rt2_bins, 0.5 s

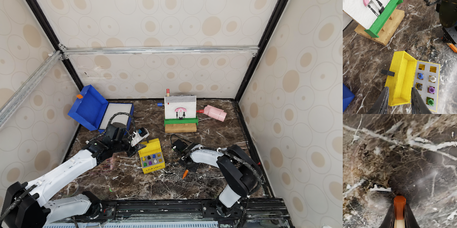R 213 -163 16, 16 -11 -98, -54 -84 1, 15. L 266 86 190, 45 -59 -67, -86 -48 -15, 31. Camera -127 -55 897, 64 -1 -77, -1 -100 0

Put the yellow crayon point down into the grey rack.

0 139 130 178 131 119 130 255 110 139 104 173 170 110 184
